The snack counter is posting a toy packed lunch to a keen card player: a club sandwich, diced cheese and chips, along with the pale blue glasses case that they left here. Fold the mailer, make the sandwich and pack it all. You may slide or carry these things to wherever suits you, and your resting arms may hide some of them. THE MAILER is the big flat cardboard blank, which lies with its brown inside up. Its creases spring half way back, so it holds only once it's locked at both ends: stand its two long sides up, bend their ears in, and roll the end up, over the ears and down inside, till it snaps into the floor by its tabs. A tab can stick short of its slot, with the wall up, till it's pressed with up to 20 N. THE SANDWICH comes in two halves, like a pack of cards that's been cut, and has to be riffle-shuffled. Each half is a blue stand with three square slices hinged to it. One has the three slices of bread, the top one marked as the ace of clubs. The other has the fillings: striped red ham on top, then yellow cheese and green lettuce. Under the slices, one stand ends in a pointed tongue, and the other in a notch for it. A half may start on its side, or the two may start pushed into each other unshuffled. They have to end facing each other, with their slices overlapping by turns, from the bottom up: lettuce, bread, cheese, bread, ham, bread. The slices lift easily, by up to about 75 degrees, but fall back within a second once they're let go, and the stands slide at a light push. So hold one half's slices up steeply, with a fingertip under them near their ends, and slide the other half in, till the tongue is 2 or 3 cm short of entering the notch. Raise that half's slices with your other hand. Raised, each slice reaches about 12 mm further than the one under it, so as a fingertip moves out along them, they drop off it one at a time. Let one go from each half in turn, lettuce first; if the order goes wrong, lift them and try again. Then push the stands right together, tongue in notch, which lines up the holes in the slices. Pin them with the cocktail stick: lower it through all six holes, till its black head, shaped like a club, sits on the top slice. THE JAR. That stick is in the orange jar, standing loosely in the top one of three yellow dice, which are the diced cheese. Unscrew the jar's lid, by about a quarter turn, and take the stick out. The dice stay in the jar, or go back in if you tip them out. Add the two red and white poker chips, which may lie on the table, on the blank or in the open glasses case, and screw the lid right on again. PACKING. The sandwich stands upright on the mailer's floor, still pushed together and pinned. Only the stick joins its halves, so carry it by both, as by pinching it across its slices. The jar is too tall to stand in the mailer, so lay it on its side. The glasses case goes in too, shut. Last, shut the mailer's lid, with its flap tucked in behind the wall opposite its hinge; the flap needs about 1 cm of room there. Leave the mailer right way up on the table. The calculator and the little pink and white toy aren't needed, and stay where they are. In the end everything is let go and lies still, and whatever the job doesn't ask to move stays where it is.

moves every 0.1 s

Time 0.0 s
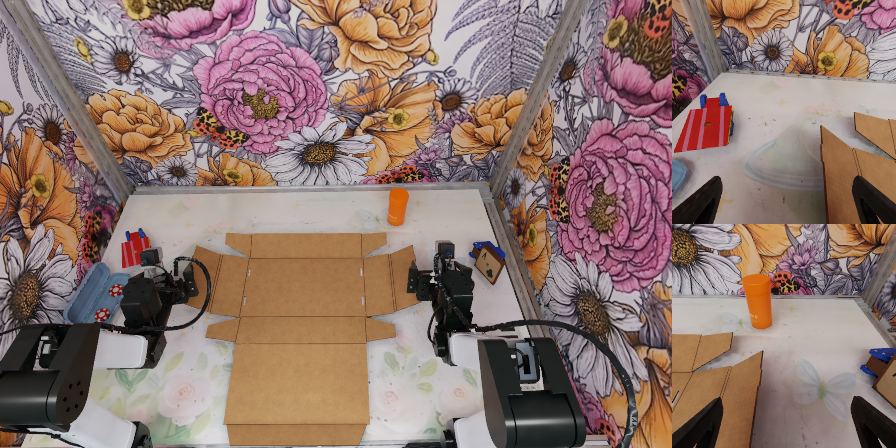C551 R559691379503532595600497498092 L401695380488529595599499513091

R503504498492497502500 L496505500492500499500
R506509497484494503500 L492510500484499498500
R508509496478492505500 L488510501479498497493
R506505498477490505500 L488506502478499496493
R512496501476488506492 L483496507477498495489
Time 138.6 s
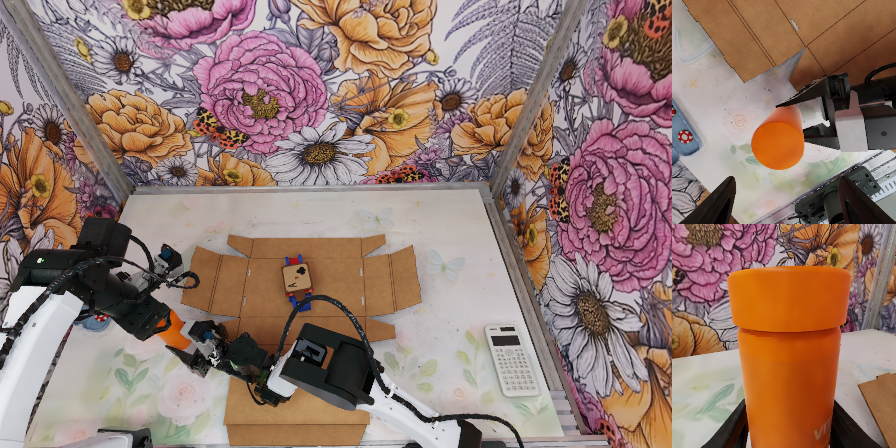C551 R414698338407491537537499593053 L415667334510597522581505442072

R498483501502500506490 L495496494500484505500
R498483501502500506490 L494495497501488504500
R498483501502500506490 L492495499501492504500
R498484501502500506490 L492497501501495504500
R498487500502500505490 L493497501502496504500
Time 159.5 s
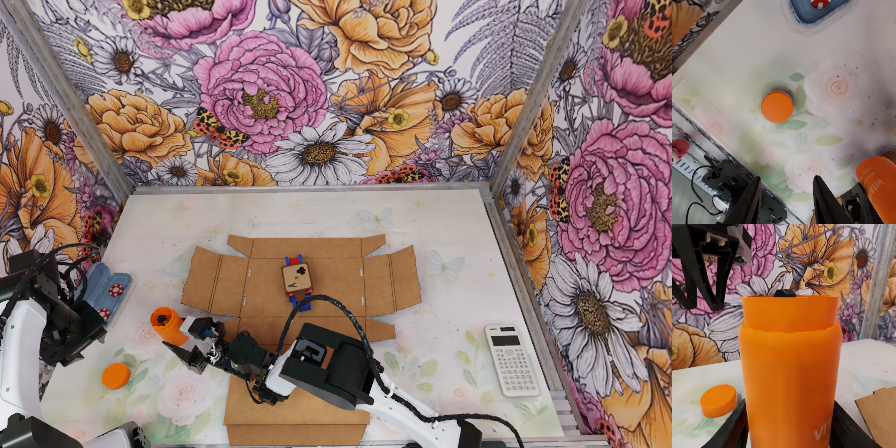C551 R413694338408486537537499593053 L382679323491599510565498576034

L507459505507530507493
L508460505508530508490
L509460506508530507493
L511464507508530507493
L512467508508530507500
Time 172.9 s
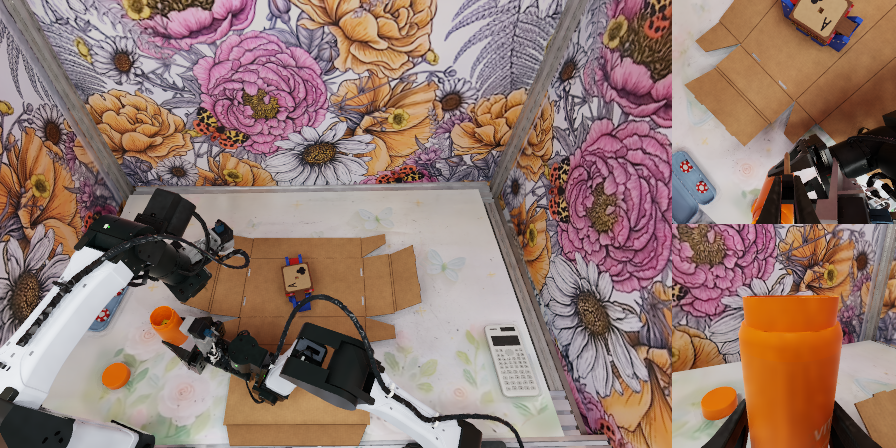C551 R413693338408485537537499593053 L436665351513595528572510431007

R500503500 L535503529493485494500
R500503500 L524502520495488495500
R499503499 L525505518497491495500
R499503499 L528506517499493496500
R500503499 L536507523500494495500
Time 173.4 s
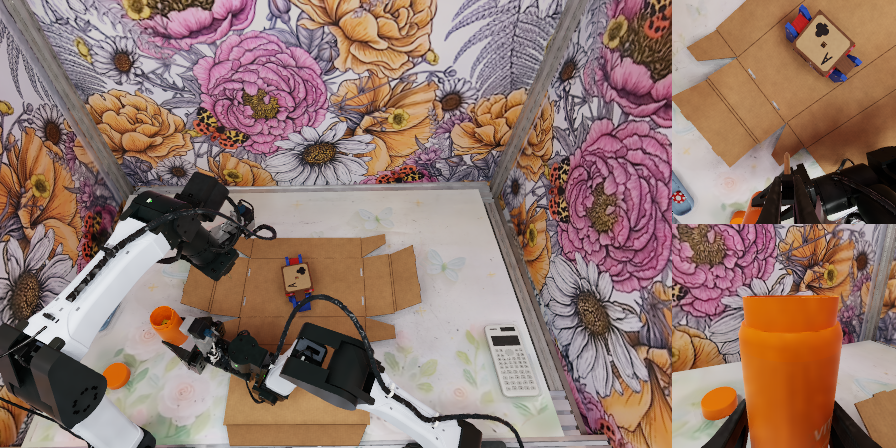C551 R413693338408485537537499593053 L445667359513596524579504439007

R500503500 L532507521501496496500
R500503500 L532509522502496496500
R500503500 L534508523504497496500
R500503500 L540509527505498496500
R500503500 L533508523505499496500
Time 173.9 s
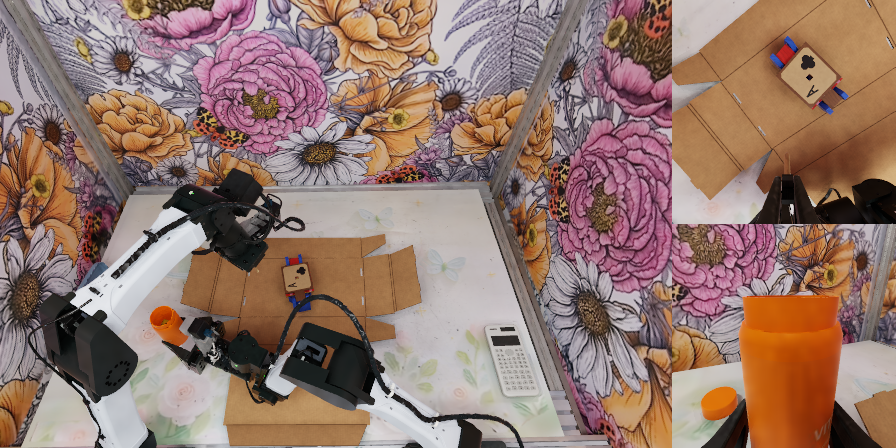C551 R413693338408485537537499593053 L457672367515596522581501441007

R500503500 L533510523504498497500
R500503499 L534510523504498497500
R500503499 L540512526505499497500
R500503500 L532510519504499497500
R500503500 L528511517503499497500
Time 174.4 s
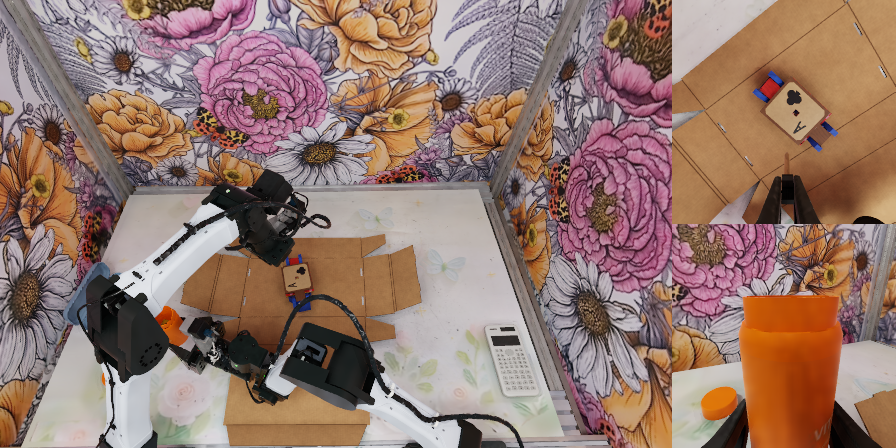C551 R413693338408485537537499593053 L470679374516596523581501441007

R500503500 L525509517503498497500
R500503499 L526509518503499498500
R500503500 L525511515503499498500
R500503500 L518508510
R500503500 L511508505501499499500
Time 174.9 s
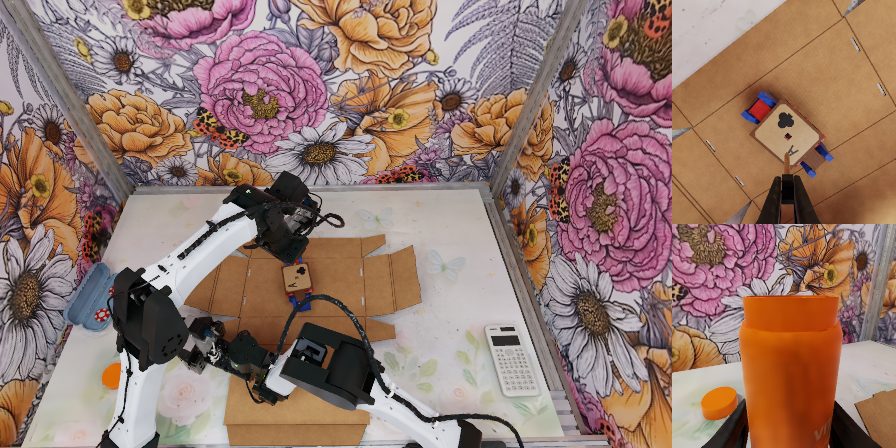C551 R413693338408485537537499593053 L476683379516596523581500442007

R499503499 L508507504500500499500
R499503499 L507508504
R500503499 L507510503499500500500
R500503500 L506510502
R500503500 L506512501498500500500
